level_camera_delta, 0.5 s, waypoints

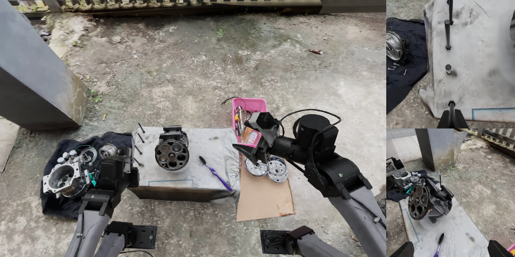R 138 517 237, -78 39 49, 52 -2 85, 79. L -256 750 192, 1 83 55, 100 -1 0, 7. Camera 1106, -2 89 45, 100 2 0

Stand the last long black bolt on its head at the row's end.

R500514502495500498501 L497506497497499501493
